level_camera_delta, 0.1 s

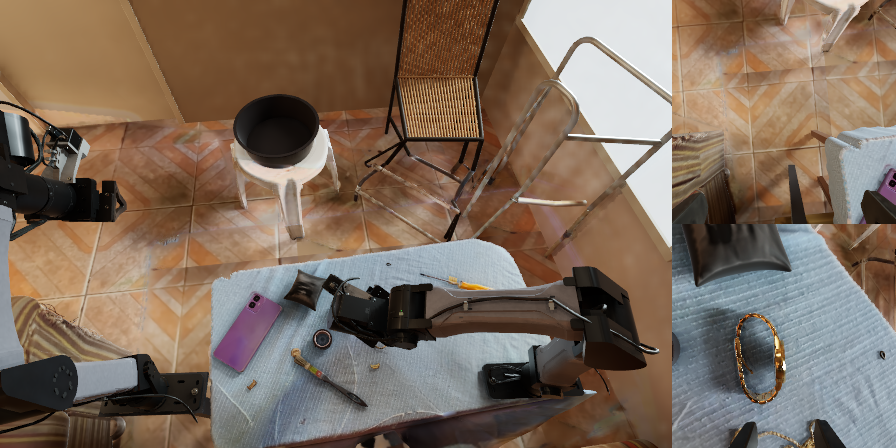R 64 758 245, -16 87 46, 58 -29 76, 34. L -428 551 365, -1 89 46, 100 0 3, 92. Camera 851, 0 86 51, 100 -1 0

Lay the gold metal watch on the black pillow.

R497508503500500500499 L500500500
